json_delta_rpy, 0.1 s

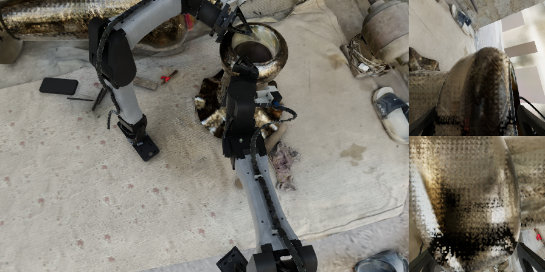R 320 156 312, 68 70 -22, -25 -5 -97, 93. L 412 242 314, 43 -83 -35, -16 -45 88, 93. Camera 2 -93 841, 23 28 -93, 78 -62 0

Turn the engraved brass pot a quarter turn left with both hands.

{"right": {"position": {"x": 0.6, "y": 0.3, "z": 1.7}, "rotation": {"roll": -0.3, "pitch": 0.1, "yaw": 0.0}}, "left": {"rotation": {"roll": 0.2, "pitch": 0.1, "yaw": -0.1}}}
